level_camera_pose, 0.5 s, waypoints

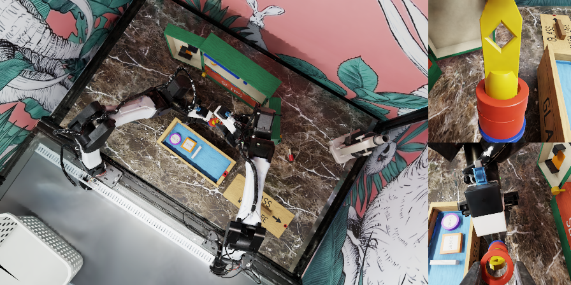R 22 1021 195, -66 60 45, 60 6 80, 29. L -20 1129 217, 81 43 -41, -45 0 -89, 15. Camera 1229, 0 99 12, 100 0 0
R506755299434560545560506580029 L495782304581543459455500411015

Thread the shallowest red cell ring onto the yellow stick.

R505758299433560544559507580025 L495782304581543459455500411000
